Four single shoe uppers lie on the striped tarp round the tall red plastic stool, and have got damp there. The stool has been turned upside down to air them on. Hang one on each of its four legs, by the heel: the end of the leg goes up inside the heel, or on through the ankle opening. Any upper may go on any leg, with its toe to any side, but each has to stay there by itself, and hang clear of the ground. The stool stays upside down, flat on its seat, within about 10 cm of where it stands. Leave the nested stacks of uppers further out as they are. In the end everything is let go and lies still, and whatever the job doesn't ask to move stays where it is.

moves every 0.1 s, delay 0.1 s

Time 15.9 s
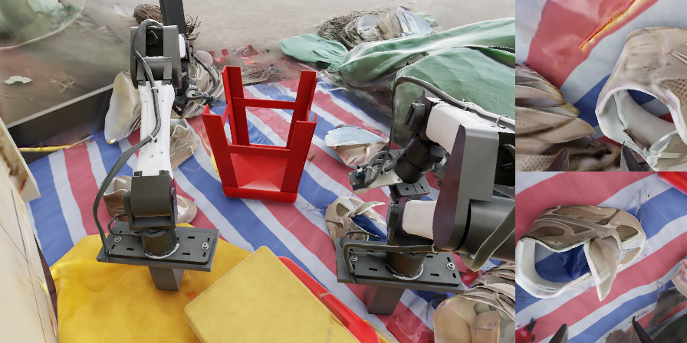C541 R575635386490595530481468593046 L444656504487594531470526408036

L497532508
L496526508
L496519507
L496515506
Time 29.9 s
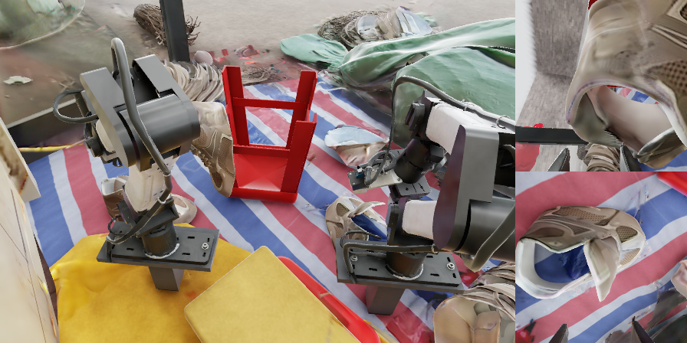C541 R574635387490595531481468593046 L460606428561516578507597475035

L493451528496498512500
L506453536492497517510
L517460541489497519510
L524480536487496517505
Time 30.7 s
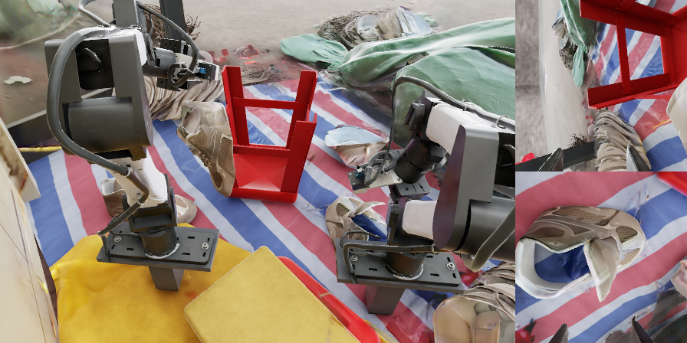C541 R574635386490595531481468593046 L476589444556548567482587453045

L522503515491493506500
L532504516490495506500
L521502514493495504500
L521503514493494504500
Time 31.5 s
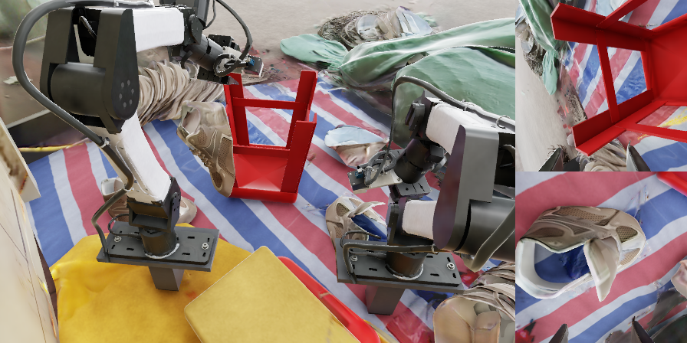C541 R574635386490595531481468593046 L497595449549566557472574439045

L527505511494495504500
L537507512494496504500
L527506510495496503500
L526506510495495503500
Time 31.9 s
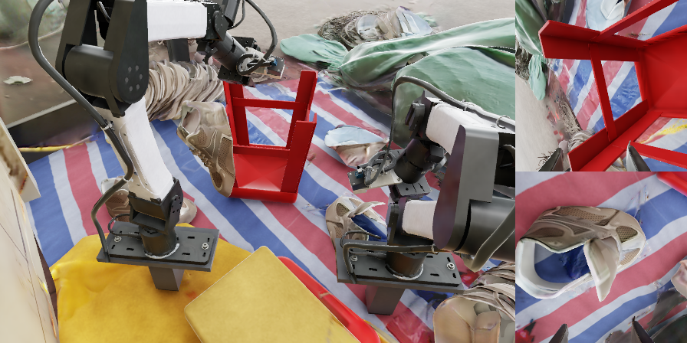C541 R574635386490595531481468593046 L507599450545572552468568433045

L529507510495495504500
L538509510495496504500
L527508508496496503500
L526509509496496503500
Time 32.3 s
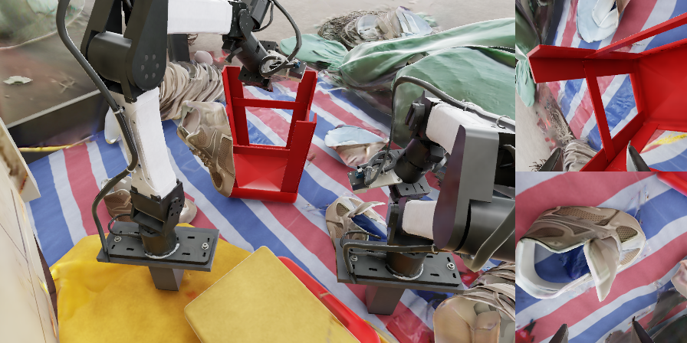C541 R574635386490595531481468593046 L518603452541578547465562429045

L530509509496496504500
L538513509495497504500
L529511507496497503500
L527512507496496503500
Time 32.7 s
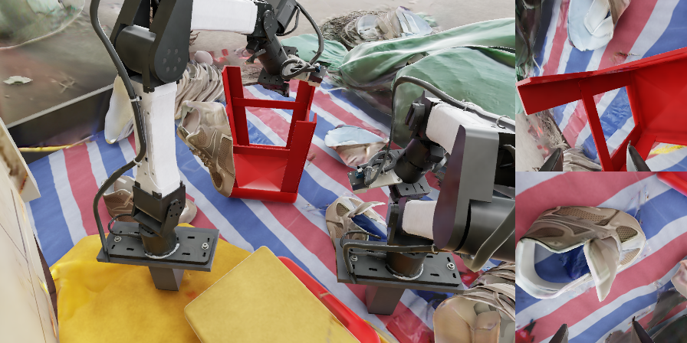C541 R574635386490595531481468593046 L528608453537582543463555426045

L530512508496496503500
L538516508496496503500
L528514506497496502500
L527516506497496502500
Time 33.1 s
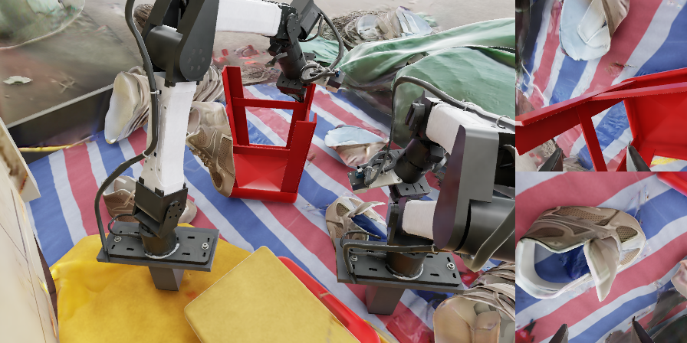C541 R574635386490595531481468593046 L538613454533586539461550423045

L529516507497496503500
L537520507497496503500
L526517504497497502500
L524519504498497502500
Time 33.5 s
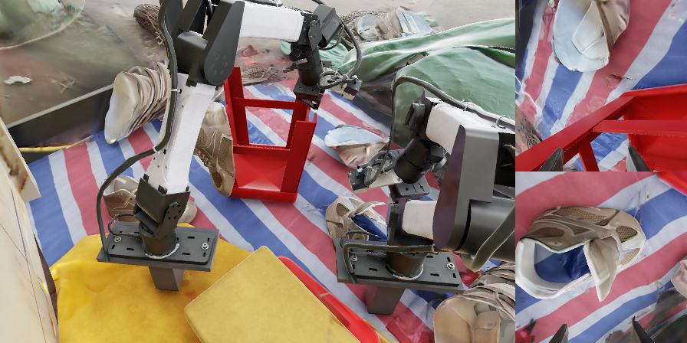C541 R574635386490595531481468593046 L548619455530589536461546420045

L525520506498496502500
L532526507498496503500
L523524502497497503500
L518528505497497503500
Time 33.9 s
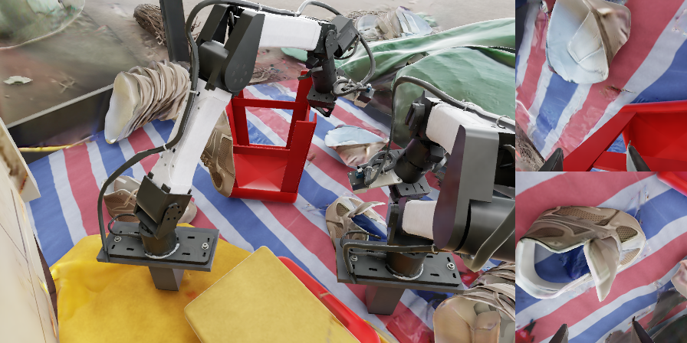C541 R574635386490595531481468593046 L556626456527590533460542418045

L516529509498497502500
L517532511498497502500
L510539509497497503500
L506538509497498502500
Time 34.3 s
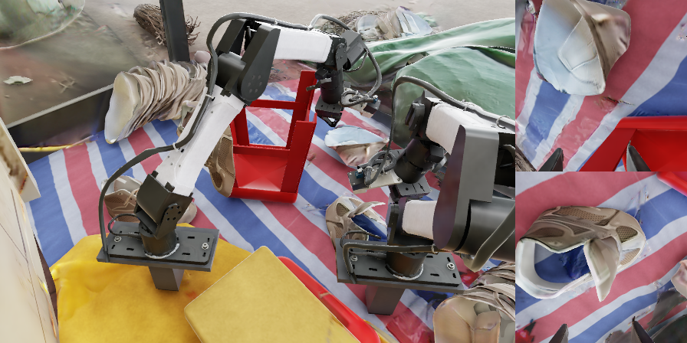C541 R574635386490595531481468593046 L559636458524592531461538416045

L504526508
L503521511499499500500
L504518512
L504519512499499498500
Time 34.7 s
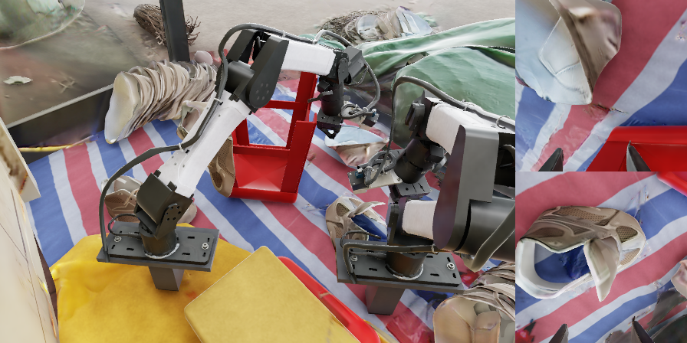C541 R574635386490595531481468593046 L560644459522593529460535415045

L501518510
L501516510
L502513510
L504512510
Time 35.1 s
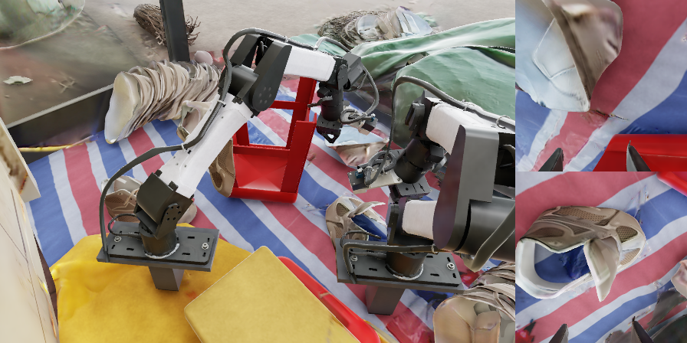C541 R574635386490595531481468593046 L561648460522594528461534415045

L504512509
L504513509
L504513509
L503511508
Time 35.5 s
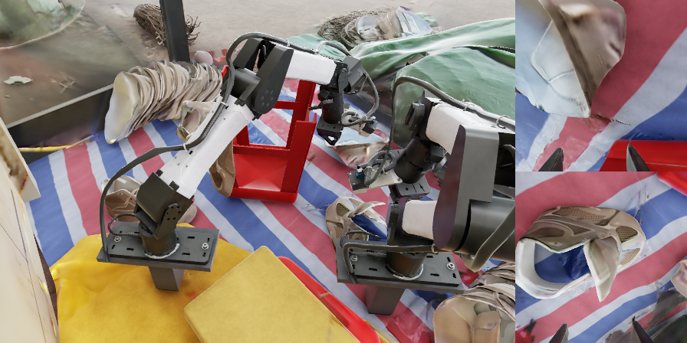C541 R574635386490595531481468593046 L562651461522594528461534415045

L502508507
L501505507
L501504507
L501504507
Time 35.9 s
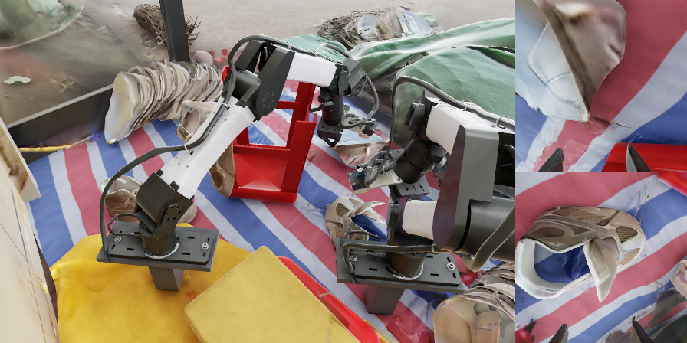C541 R574635386490595531481468593046 L562652461522594528461534415045

L501504506
L500504505
L499504503
L500502502
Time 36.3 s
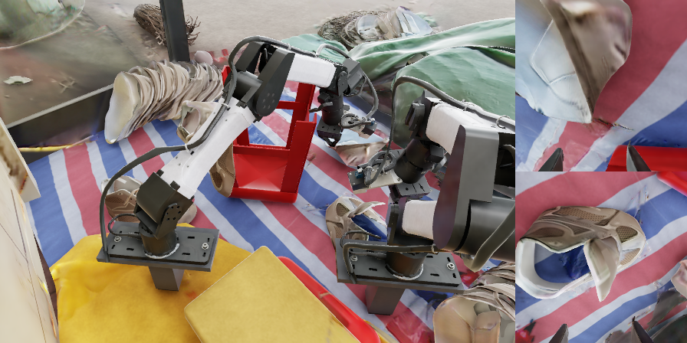C541 R574635386490595531481468593046 L562653462522593528461535414045

hold
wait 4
R499513506502500498500 L503513507
R497525511503500496500 L506526513
R497536508 L506537514
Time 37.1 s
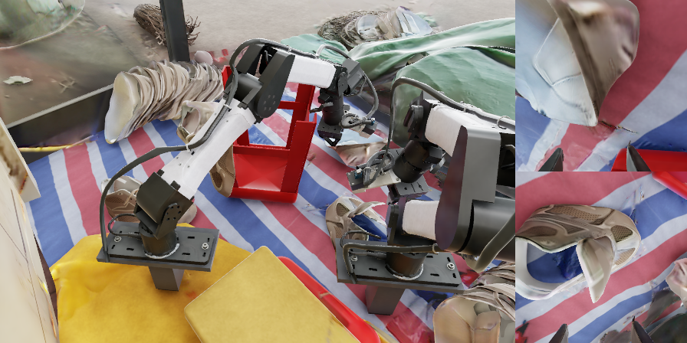C541 R573637390490593536478463590046 L564655465524593529462536415045

R499539503496503498500 L504541511
R501533501496504499500 L504531508
R501527500496504499500 L505521506
R502516498497503499500 L504508503
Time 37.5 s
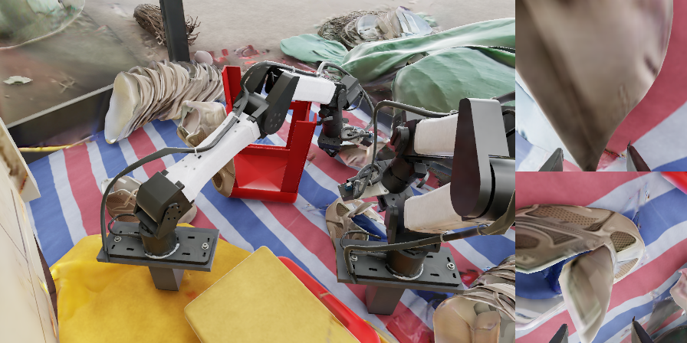C541 R572648393491593535478464591046 L565668468523593528463535414045

R502509497497503499500 L501502501
R503505497498502499500
R503503498 L498500498
R503502499 L498501498
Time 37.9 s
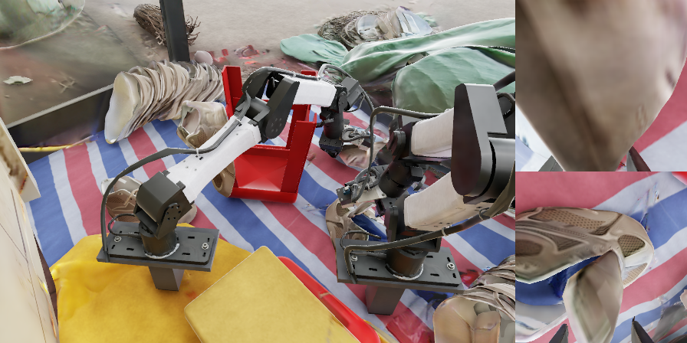C541 R572650392491594532478467592046 L566668469524593529463536414045

R503502499 L498501498
R502502499 L498501498
R502502499 L498501499
R501501499 L498502498
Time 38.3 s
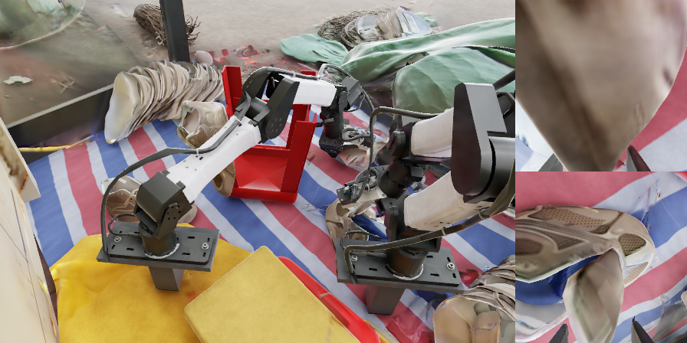C541 R573651392492594532479467592046 L566668469523593528463536414045

L498502498
R500500499500501500460 L498502498499500501460
R500500499500500500460 L499502498499500501460
R500500500500500500478 L499501499499500500479
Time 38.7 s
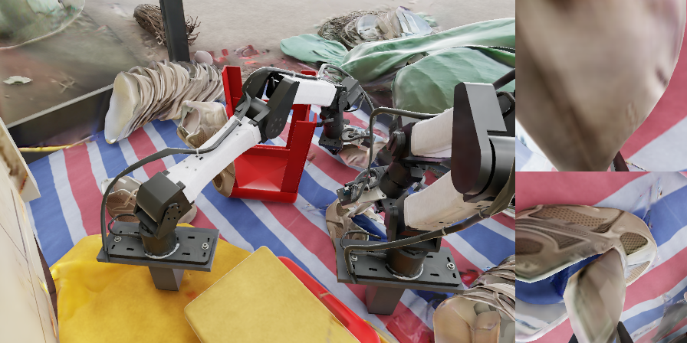C541 R573650394492593535480464591011 L567667469525592529460537416011

R500503496498500500490 L496504499498497501490
R500503496498500500491 L496504499498497501491
R500503496498500500491 L496504499498497501491
R500503496 L497505500499497500491
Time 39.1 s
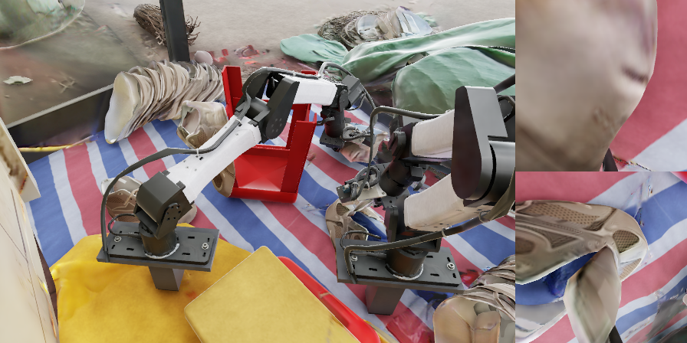C541 R573649394492593535480464591010 L567667469524593529460536416010

R501495503 L497494496
R502487509 L496483493
R502478518 L496470488
R503471524 L497456486
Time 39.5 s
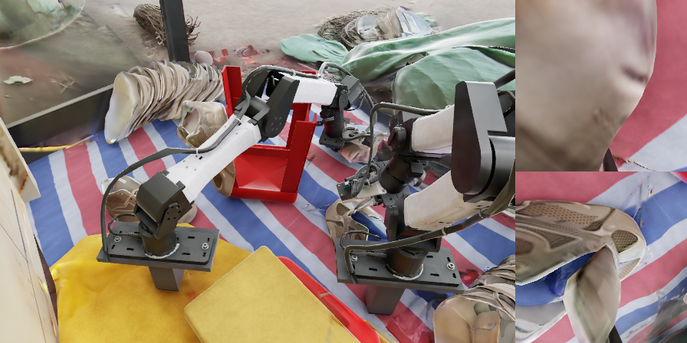C541 R573647395492594532481467592009 L565667468523593528461535415010

R503473524502499499493 L502458491
R502478520503499499494 L508462497503500497492
R502483515503499499500 L512467501505502496492
R501484514504499499500 L513466502505502495492
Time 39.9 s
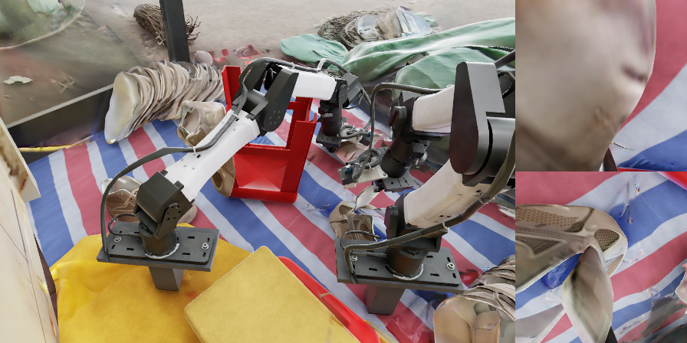C541 R574643399492595529481470593004 L562665465518595524463529412009

R501482517505499499500 L513466502505502495492
R502481519505499499497 L513466501505502495492
R502479521506499499497 L512468502505503496492
R501480520507499500497 L511472504505503496492
